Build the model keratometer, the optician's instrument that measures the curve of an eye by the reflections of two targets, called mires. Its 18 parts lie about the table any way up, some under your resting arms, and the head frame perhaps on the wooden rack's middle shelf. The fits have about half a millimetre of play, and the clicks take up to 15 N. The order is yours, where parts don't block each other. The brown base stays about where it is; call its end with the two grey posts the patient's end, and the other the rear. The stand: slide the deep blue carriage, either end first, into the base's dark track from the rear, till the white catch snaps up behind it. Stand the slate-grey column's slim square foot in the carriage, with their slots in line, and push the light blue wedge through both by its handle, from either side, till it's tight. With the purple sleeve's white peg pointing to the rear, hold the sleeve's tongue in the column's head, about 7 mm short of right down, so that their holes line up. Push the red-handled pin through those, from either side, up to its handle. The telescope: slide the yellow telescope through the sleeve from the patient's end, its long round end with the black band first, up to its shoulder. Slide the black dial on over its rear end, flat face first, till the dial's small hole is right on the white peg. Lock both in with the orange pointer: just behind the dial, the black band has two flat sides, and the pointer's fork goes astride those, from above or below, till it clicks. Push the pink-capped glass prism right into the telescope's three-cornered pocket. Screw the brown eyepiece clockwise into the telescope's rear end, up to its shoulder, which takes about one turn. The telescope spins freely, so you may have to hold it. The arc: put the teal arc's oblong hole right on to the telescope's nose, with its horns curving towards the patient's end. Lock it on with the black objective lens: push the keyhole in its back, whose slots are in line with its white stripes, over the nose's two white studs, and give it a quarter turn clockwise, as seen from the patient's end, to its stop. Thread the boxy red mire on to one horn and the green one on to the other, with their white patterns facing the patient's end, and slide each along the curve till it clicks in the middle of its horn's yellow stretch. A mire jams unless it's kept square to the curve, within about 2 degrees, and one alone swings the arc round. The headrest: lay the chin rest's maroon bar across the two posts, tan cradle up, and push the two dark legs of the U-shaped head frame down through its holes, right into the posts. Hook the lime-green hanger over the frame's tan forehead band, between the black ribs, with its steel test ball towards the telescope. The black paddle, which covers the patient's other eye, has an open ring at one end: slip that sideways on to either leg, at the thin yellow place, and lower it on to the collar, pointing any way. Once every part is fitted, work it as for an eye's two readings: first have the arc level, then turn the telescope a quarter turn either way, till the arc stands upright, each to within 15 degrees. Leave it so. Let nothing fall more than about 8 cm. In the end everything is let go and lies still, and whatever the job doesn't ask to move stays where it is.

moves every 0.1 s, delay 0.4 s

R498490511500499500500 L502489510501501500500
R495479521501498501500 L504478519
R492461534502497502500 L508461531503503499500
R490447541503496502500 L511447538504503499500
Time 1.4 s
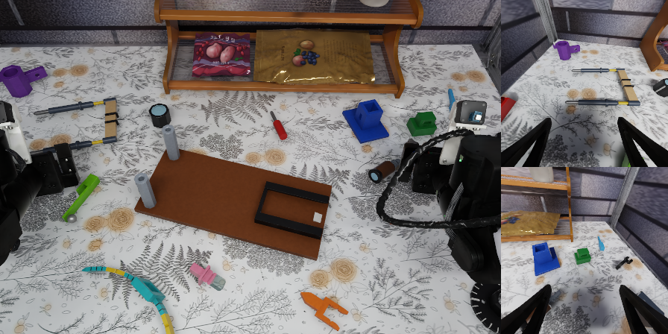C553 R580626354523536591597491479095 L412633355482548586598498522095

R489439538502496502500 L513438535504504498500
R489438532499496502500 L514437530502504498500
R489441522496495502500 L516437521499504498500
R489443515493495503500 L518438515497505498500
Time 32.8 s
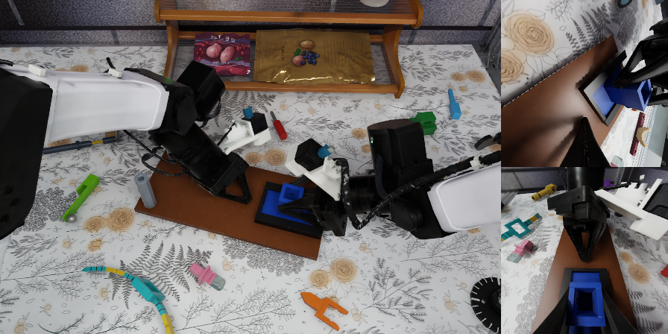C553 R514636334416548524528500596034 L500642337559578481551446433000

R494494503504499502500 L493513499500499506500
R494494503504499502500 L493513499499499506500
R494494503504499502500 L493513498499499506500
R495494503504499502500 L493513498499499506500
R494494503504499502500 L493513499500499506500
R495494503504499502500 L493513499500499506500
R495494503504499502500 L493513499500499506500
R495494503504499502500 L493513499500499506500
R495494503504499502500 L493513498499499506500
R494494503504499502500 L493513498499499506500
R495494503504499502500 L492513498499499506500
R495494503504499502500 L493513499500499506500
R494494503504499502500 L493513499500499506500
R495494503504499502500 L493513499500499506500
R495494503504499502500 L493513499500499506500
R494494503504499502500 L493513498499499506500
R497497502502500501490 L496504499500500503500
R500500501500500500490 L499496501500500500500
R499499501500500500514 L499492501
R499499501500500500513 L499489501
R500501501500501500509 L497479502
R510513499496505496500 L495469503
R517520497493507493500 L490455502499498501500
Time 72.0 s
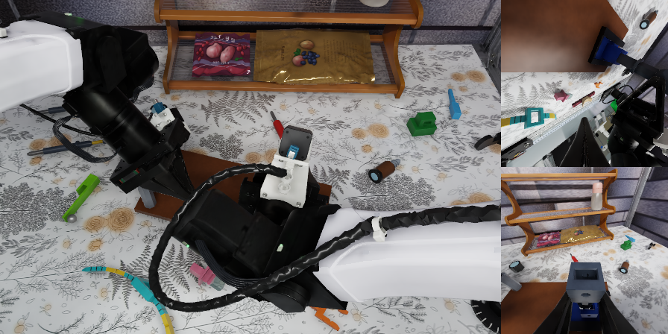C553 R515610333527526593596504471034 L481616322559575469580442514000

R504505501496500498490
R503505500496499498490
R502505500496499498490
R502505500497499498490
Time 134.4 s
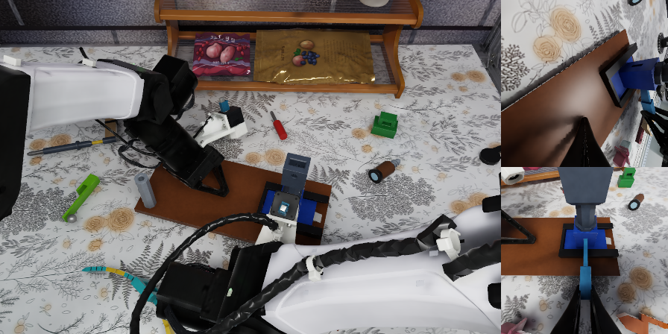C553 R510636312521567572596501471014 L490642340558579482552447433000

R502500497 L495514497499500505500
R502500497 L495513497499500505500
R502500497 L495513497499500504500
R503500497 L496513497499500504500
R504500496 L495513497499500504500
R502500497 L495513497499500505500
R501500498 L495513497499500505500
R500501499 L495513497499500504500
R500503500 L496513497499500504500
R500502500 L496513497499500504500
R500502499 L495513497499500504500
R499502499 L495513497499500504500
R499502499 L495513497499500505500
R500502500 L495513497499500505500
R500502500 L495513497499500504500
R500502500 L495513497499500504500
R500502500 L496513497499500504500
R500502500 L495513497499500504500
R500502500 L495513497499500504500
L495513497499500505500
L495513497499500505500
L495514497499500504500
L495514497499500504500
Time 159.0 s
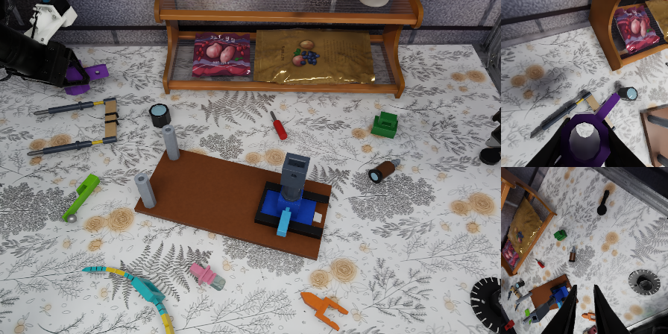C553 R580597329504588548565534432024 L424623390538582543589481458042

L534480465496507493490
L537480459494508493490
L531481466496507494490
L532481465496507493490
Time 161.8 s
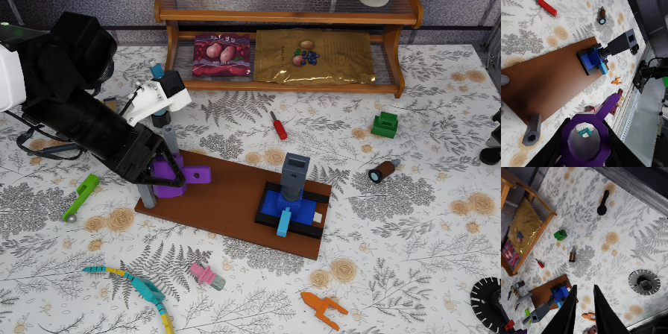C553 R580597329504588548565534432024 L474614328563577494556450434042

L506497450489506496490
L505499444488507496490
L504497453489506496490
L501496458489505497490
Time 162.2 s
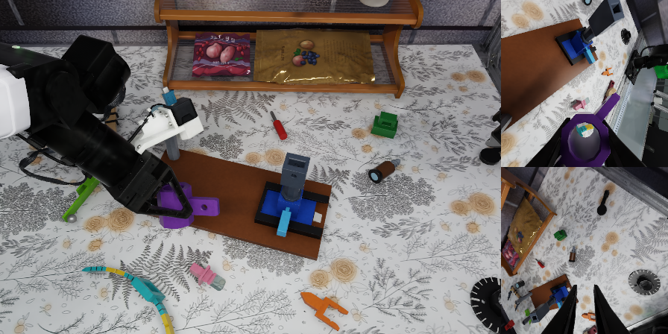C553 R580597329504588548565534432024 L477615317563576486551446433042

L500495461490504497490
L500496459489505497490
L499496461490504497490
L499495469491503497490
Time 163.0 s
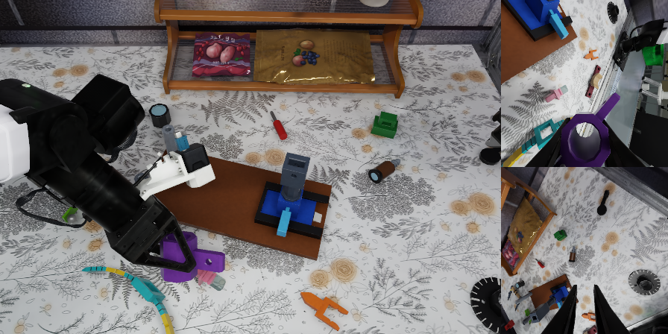C553 R580597329504588548565534432024 L480617299562573471542438434042

R491498502499493496507 L498494482494500498490
R491497503499492495500 L498495483494500498490
R492496504499492495500 L498495485494500498490
R493495504499492495500 L499497490496500499490
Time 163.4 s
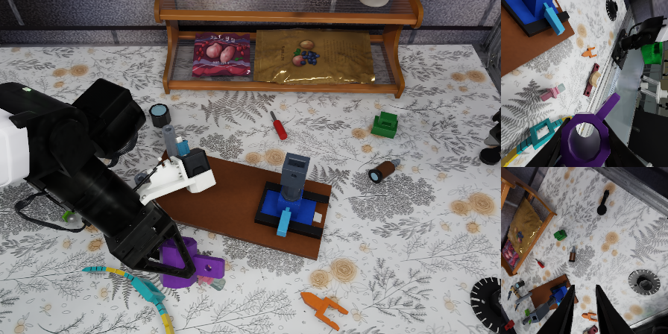C553 R580597329504588548565534432030 L480617298562573470542437434042

R495494504499494496500 L500499495
R498495504500496497500 L500500498
R500496504500498497500
R500496504500498498500
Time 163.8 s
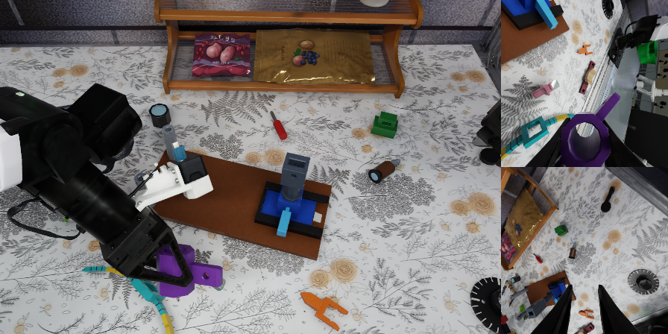C553 R576597329503589546571531437037 L480615294563571467541434437042

R500496504
R500496504
R500497503
R500498501
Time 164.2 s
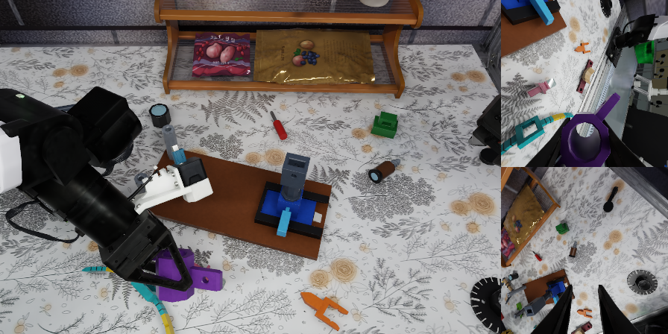C553 R575597329503589546573530438037 L480615293563570466541433438042

hold
R490497501499493496500
R480494502498486492500
R472492501498480489500
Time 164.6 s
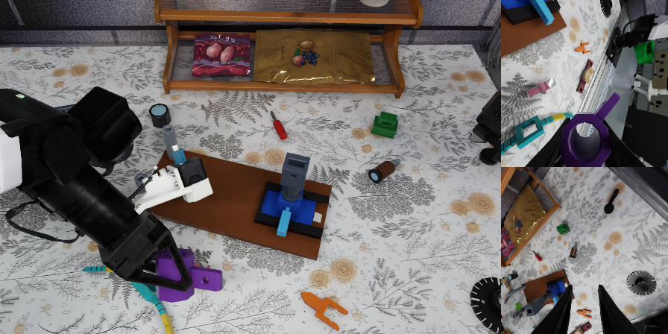C553 R575596330503589546574529439037 L480615293563570466541433438042

R473492499497479488500
R475493496497479487500
R475493496497479487500
R474494494497478487500
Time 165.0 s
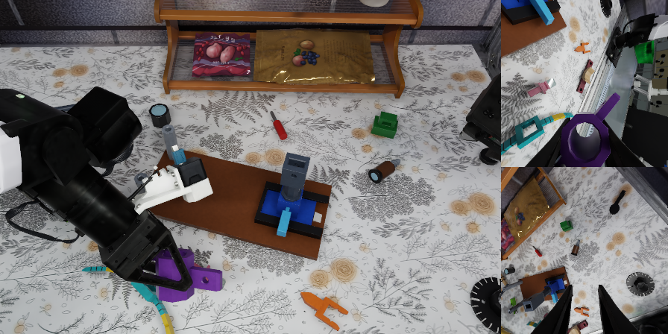C553 R571595331503589546581525447037 L480615293563570466541433438042

R474494493497478486500
R474495491498479486500
R474495490498479486500
R473496489498479486500
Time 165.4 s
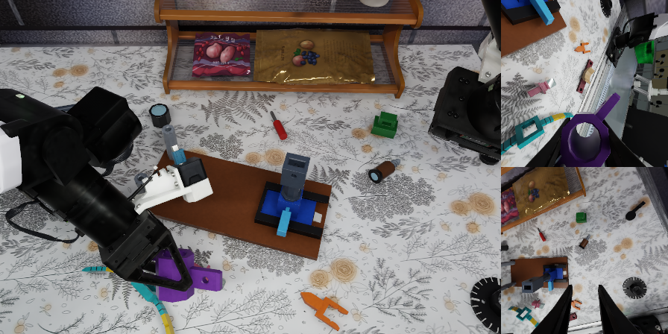C553 R560591331502589545594514469037 L480615293563570466541433438042

R473496489499479486500
R472498487499479485500
R472499486500480485500
R471500485501480485500
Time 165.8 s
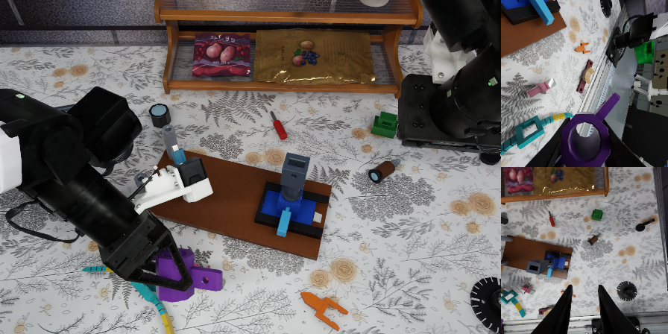C553 R549589328501590545600501494037 L480615293563570466541433438042

R471501484501480485500
R471502482502480486500
R470502482503480486500
R470503480504480486500
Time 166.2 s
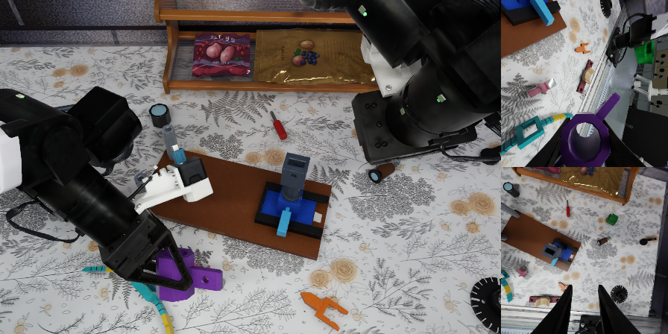C553 R537588324502589545597488520037 L480615293563570466541433438042

R470504479504481486500
R482503487503488490500
R483504486504488490500
R482504483505487490500
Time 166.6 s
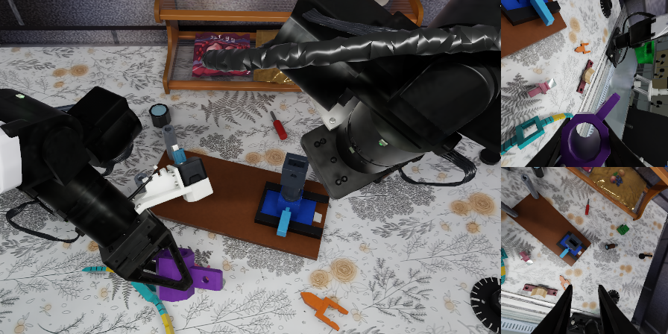C553 R524588317502588548587475543037 L480615293563570466541433438042

R485504486505489491500
R481506482505487491500
R480506481506486490500
R485505486505489492500
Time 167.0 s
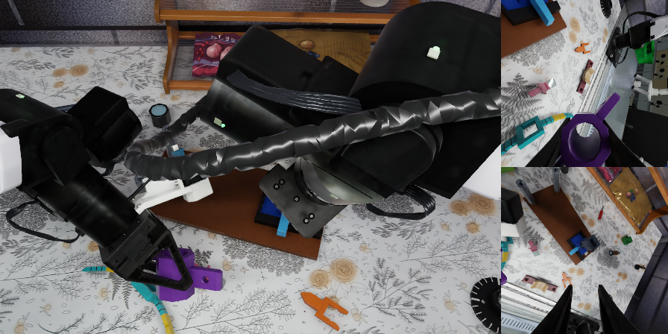C553 R516589312501587550576467556037 L480615293563570466541433438042

R482506481506486491500
R481506480507485491500
R486505486506489493500
R483507481506487492500
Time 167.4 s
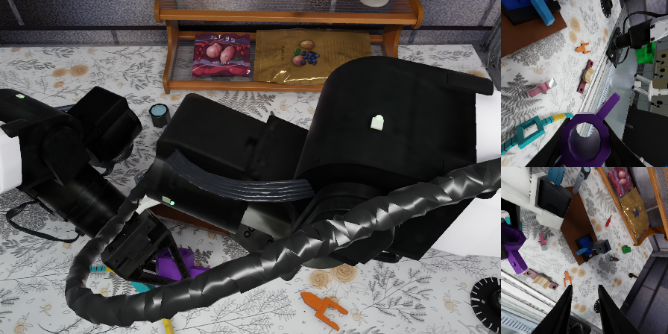C553 R507591303499584555560457567037 L480615293563570466541433438042

R483508480507485491500
R480509476509482490500
R479511473509480490500
R487509485507487492500
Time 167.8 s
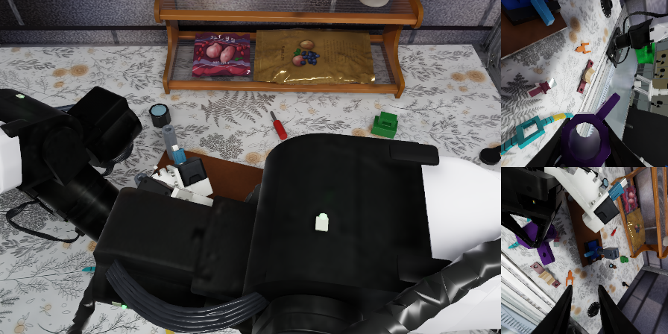C553 R501592295496581558544449574037 L480615293563570466541433438042

R491511490507488492500
R492513492507488491500
R493514491507488491500
R494516496506490492500
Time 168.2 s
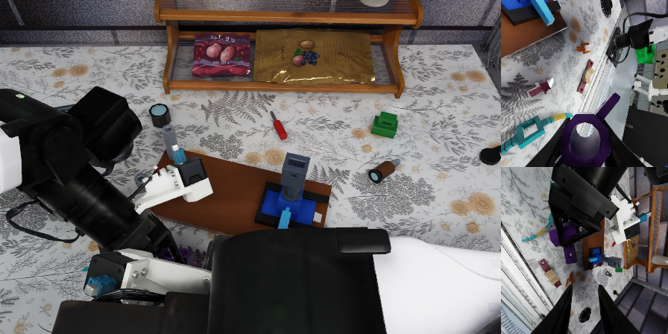C553 R495594287491578561526442577037 L480615293563570466541433438042

R497517503504494494500
R499516508504497495500
R499515509503498496500
R499515510503499496500
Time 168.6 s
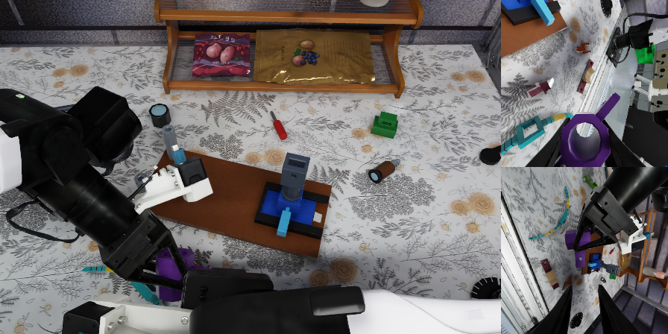C553 R491596282486575564510437577037 L480615293563570466541433438042

R500515509502499496500
R500516509502499497500
R502514508502500497500
R503511507
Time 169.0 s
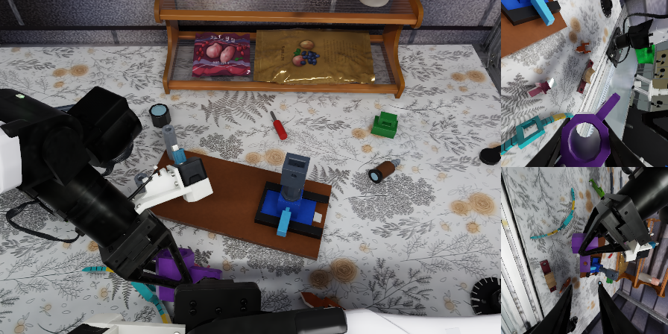C553 R489599282485574565503435576037 L480615293563570466541433438042

R503507505
R504507505
R504507505
R504507504
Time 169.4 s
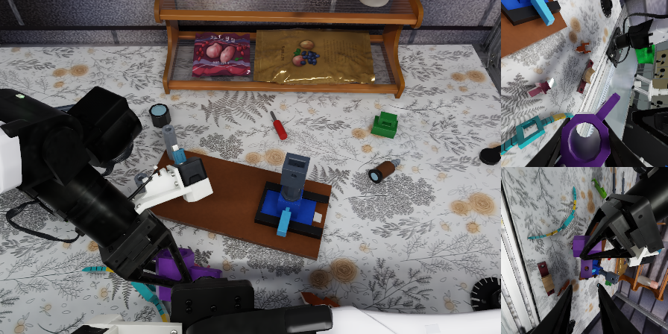C553 R488602284484574565500434575037 L480615293563570466541433438042

R503505503
R502502501
hold
hold
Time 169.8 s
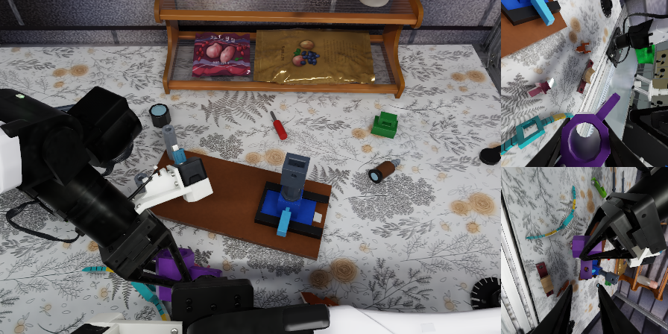C553 R488602284485574566500433574037 L480615293563570466541433438042

hold
hold
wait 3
R496505506501499502500
R492509512501498503500
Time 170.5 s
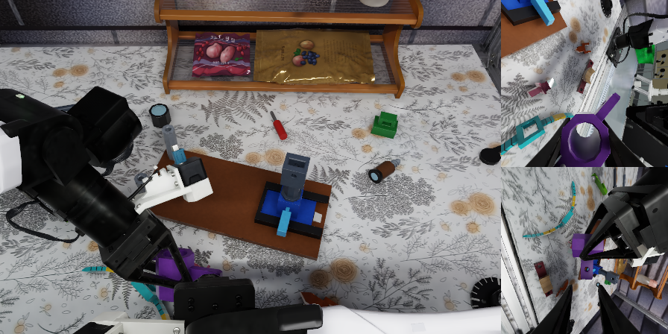C553 R489603285486573567500433574037 L480615293563570466541433438042

R493513516502498503500
R493510516502498503500
R493505510501497503500
R492502507501497503500
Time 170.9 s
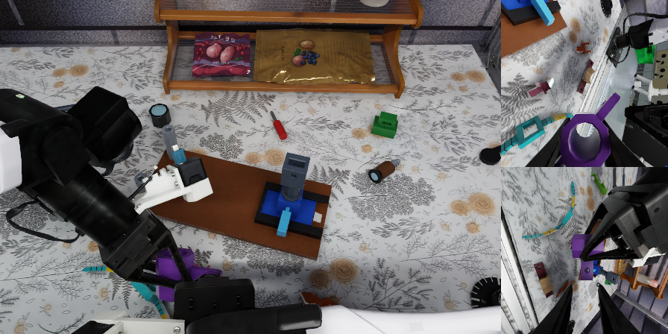C553 R489604285486573567500433574037 L480615293563570466541433438042

R493501506500497502500
R494503505500497502500
R496503505
R497504504499498500500
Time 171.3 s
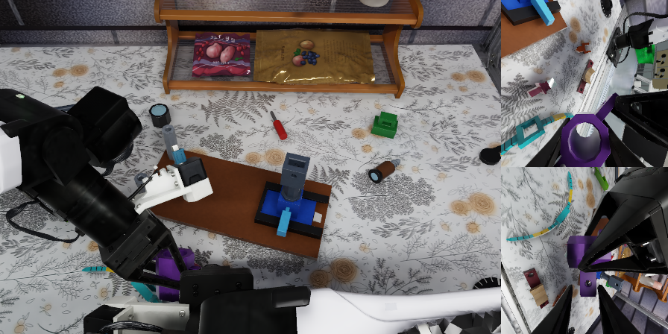C553 R489610291487572568501432573037 L480615293563570466541433438042

R497503504
R497504504
R497505502
R498504499
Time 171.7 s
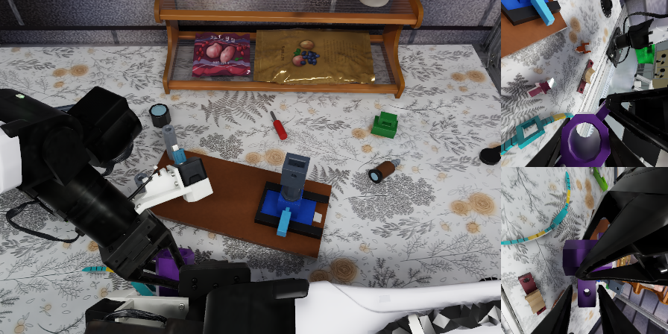C553 R488612293486572568501431573037 L480615293563570466541433438042

R497502498498497500500
R496500497
R496500497
R497500497
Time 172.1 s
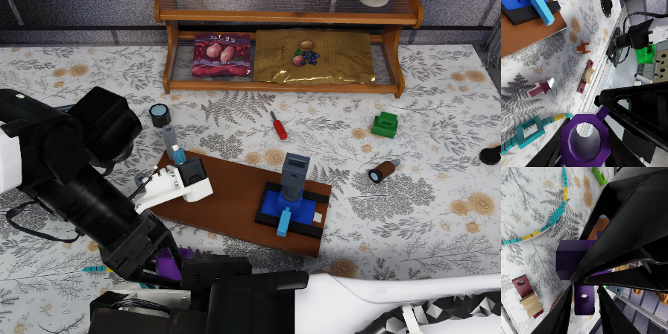C553 R488613295487572569502431572037 L480615293563570466541433438042

R497500498
R497500498499499500464
R498499499499499500464
R499499499500500500480
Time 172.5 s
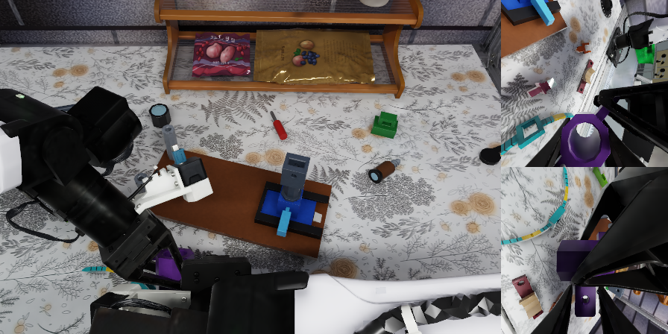C553 R488613294486572568501431573037 L480615293563570466541433438042

R499499499499500500480
R499499499499500500480
hold
hold
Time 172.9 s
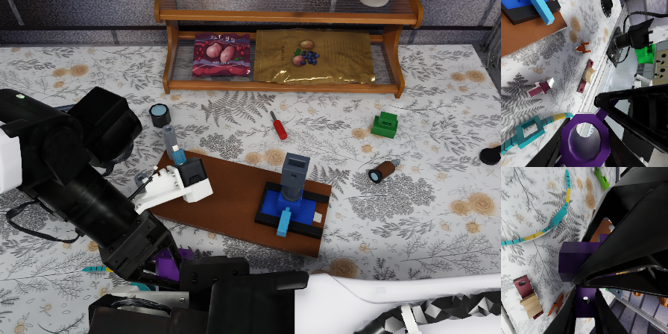C553 R488613294486572568500432573022 L480615293563570466541433438042

hold
hold
hold
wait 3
L500501501501501500514
